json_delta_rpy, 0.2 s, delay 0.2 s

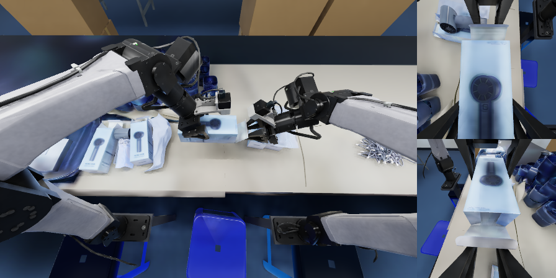R 284 -108 159, -1 86 -51, 100 1 1, 32. L 287 20 189, -1 -50 -87, -100 0 1, 70. Camera 51 7 555, 46 1 -89, 1 -100 -1

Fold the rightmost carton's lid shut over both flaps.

{"right": {"position": {"x": 0.3, "y": 5.8, "z": -0.2}, "rotation": {"roll": 0.1, "pitch": -0.1, "yaw": 0.1}}, "left": {"grip": 0.73}}
